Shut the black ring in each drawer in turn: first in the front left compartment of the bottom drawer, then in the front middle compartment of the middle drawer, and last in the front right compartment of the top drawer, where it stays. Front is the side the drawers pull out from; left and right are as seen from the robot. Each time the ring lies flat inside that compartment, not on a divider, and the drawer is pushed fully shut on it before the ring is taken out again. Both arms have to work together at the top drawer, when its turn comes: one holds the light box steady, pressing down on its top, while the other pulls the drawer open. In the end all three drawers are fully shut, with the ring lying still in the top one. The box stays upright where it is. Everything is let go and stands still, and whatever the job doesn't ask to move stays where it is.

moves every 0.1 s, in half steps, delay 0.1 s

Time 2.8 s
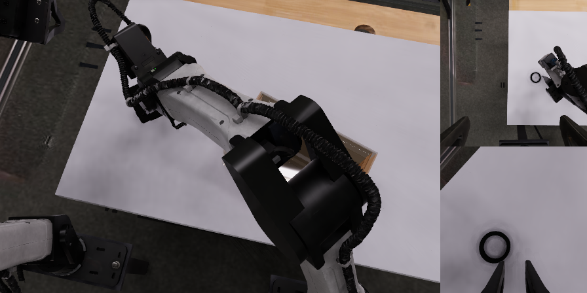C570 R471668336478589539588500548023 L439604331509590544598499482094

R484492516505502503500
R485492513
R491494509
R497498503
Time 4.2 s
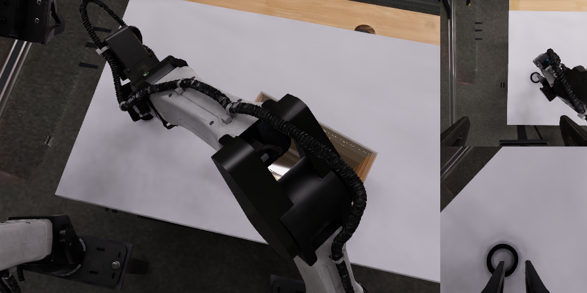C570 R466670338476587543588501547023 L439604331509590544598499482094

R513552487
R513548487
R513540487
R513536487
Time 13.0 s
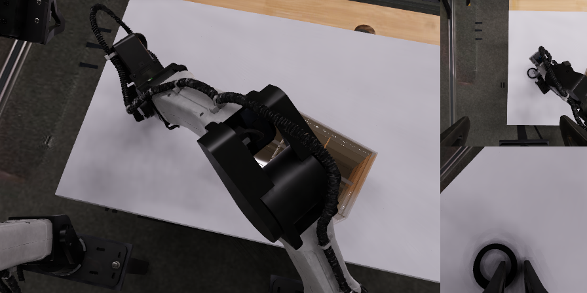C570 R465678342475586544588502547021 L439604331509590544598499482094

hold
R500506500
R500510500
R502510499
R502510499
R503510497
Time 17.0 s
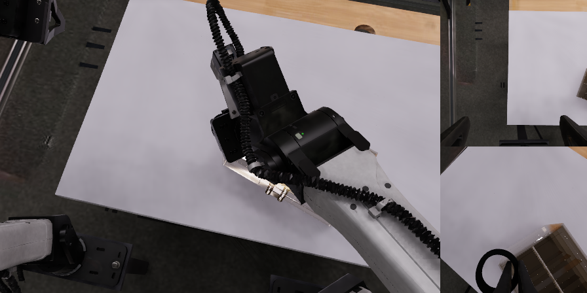C570 R512637309475583549590502543008 L439604331509590544598499482094

R613426395501490497493
R611430389501488496493
R609434390501486496493
R605430391503484497493
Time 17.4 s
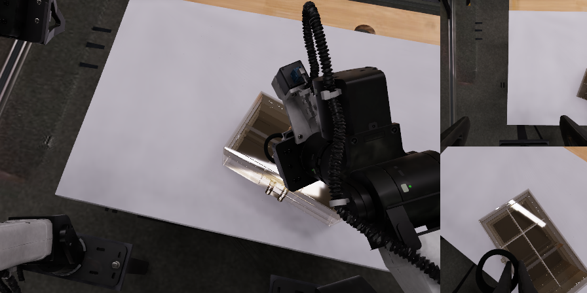C570 R533630296478585548592501539008 L439604331509590544598499482094

R597464417508480497493
R583504439509474497493
R548552473508468497493
R517580501508466499493
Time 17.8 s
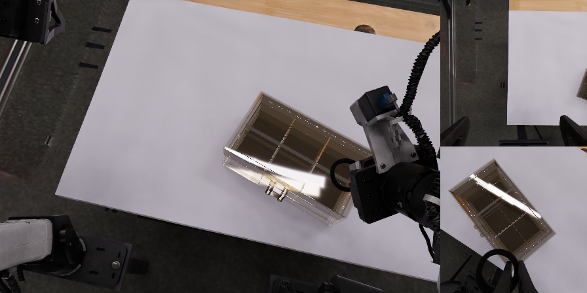C570 R554632287482587547594502533008 L439604331509590544598499482094

R497570522511468501493
R505544540518480498493
R511516547524486496493
R512504542523490494493
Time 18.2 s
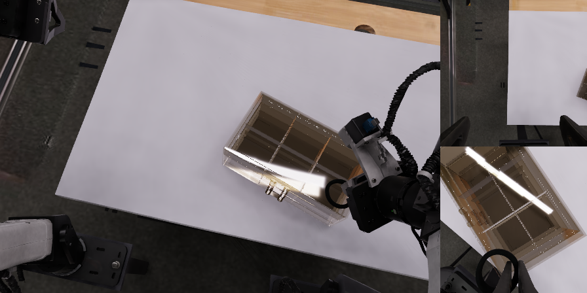C570 R553648288473589536589509544008 L439604331509590544598499482094

R507498534523494494493
R504494526522494497493
R503494520522496497493
R500492519520496497493
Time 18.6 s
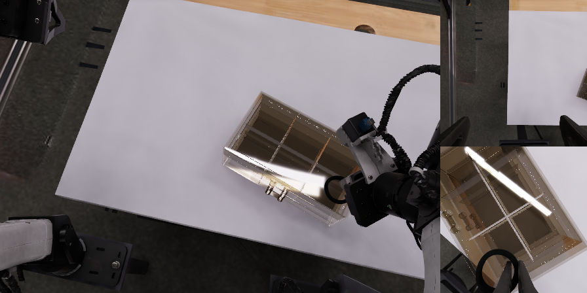C570 R554651290473588538589508545008 L439604331509590544598499482094

R501494515518496496493
R499498509514496497493
R499502504511496496493
R501506502509496497493
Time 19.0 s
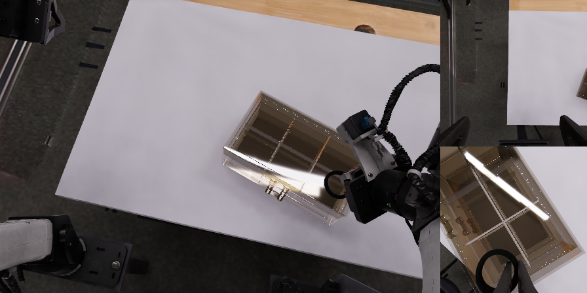C570 R554651292473586542589506545008 L439604331509590544598499482094

R499504498507496496493
R501502496507498496493
R500502494505498496493
R500502494505498496493
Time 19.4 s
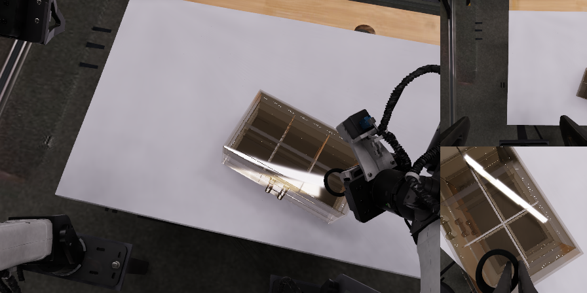C570 R554651293473585544589505546008 L439604331509590544598499482094

R500502494
R500502494
R500502494
R499502492
R499502492503498495514 L519502494504508501460
R499502492503498495509 L538504487508518499460
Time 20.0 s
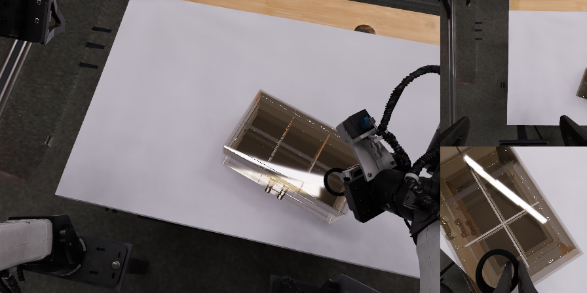C570 R554651293472585544589505546009 L440604331509590543598499482075

R501502491503498495506 L571512480515534499460
R506502492503500495500 L594512479522546497460
R506496492 L620522485524560496463
R503488491 L633534496523566494482
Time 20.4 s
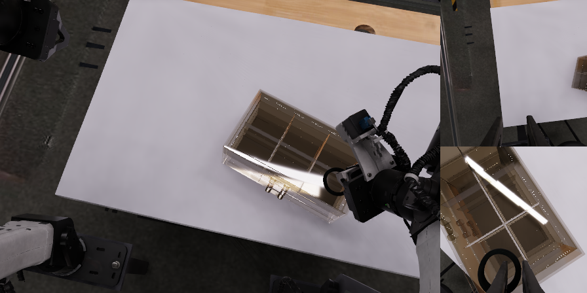C570 R553651293472585545588505546017 L452610325518589543593500463011

R503470491504498492500 L645544504522572491500
R503454491508498491500 L648546508521572489500
R504426492509498491500 L651540509523572486500
R502400493513498489500 L655536509522574484500
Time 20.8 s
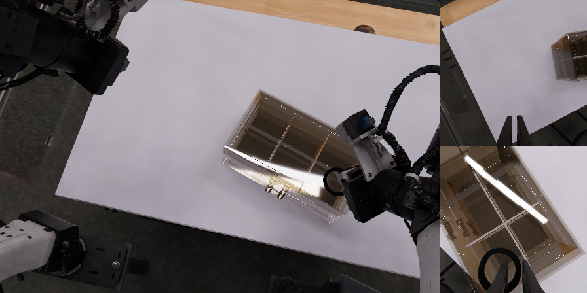C570 R553651293472586544589506546017 L471620323532587537576500435006

R475380487522518495500 L659542510520576485500
R446380476528540501500 L663548507516576486500
R410410458528560509540 L663548502516578484500
R403436454527578518540 L664546500515578482500
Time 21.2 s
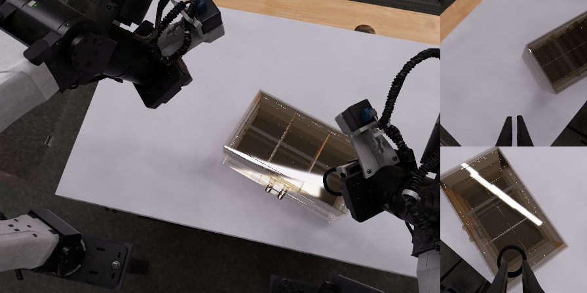C570 R544636291478582553591498541035 L497630322548584524544501410006

R413472460522596522540 L645546500511564484500
R427490472522618522523 L628542499508550485500
R445518487534630518513 L604528503508532487500
R454544494545640515500 L589516506506520487500
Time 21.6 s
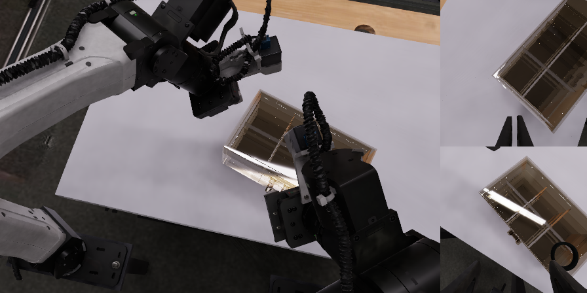C570 R528638283487583555597501522077 L514643321553584509519499402006

R475576502555644507500 L570510508504512488500
R491602505566644501500 L558510508501508491500
R501602510570622500500 L542510507501504491500
R507596515571600504500 L534508506501504491500
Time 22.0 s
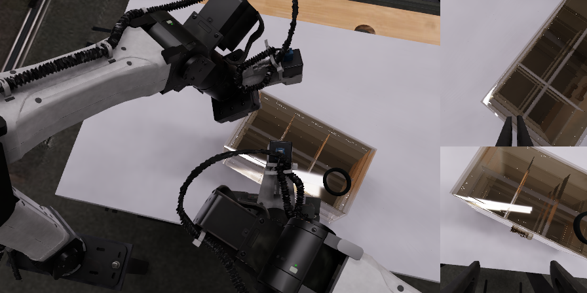C570 R524653281522580556597488478077 L520648321554584507516499401006

R506572517565572510500 L527506504503504491500
R501540523555544520500 L522514501502504493500
R489506529544524530500 L516524497499504496500
R485502526531512523500 L513532494
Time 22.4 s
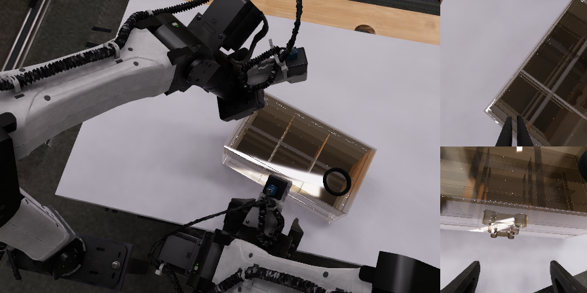C570 R527667281542566562586491450077 L522648323556582509516501401006

R490508520522506514500 L513534494
R491512518516502509500 L513534494
R492506515515500508500 L513524494
R492502515515500506500 L513518494
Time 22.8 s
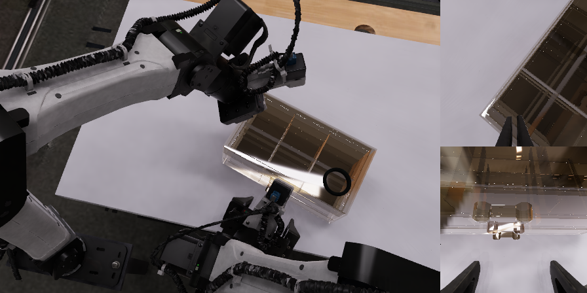C570 R527673282542566563585496448077 L522651323556582509515501401006

R492490515515500506500 L509518491
R492482515512498504500 L509518489
R494476515512498504500 L507518489
R496474514511498503500 L507518489
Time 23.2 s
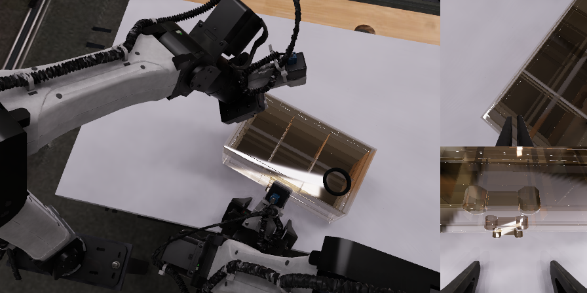C570 R526675282541566563585498447077 L523651323557582510515501401006

R498474513511498501500 L504518488
R500474513511498501500 L503518489
R499476511511498501500 L500518487
R501480508507498502500 L496518489495502504500
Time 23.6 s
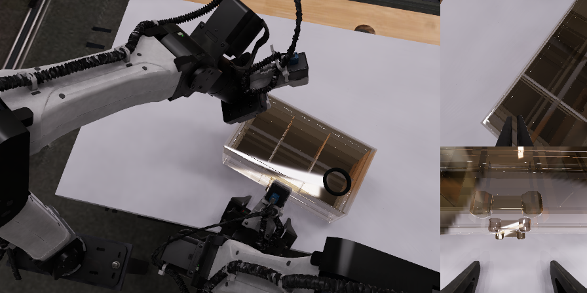C570 R525673283540564566585501448077 L524651323559580510514502401006

R503486503 L494518489495500504500
R504492501 L492518488495500504500
R506498498 L492516488494500506500
R506500498 L490516489494500508500
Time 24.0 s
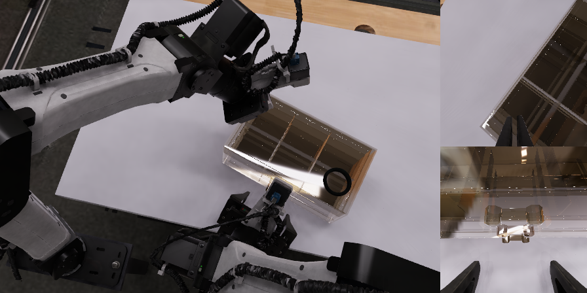C570 R525671284538563567585504448077 L525651323560579510514502401006

R505500496 L488518489494500508500
L488516489494500508500
L488516489494500508500
L488516489494500508500
